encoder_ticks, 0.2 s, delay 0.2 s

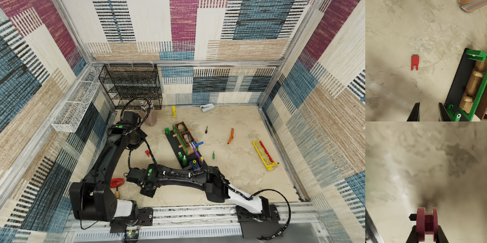R joints 78 146 135 -66 3 5, 124 227 47, 8 21 -97, 95 -30 2, 20. L joints -6 80 72 -58 1 -50, 323 274 188, 39 -4 -92, 64 -70 30, 20. Camera -111 61 889, 62 -2 -78, -3 -100 0
2937,3710,3585,1301,2082,2103,20,1983,2958,2867,1386,2055,1475,20

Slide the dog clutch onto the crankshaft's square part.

2940,3679,3588,1291,2080,2106,0,1983,2958,2867,1386,2055,1475,20
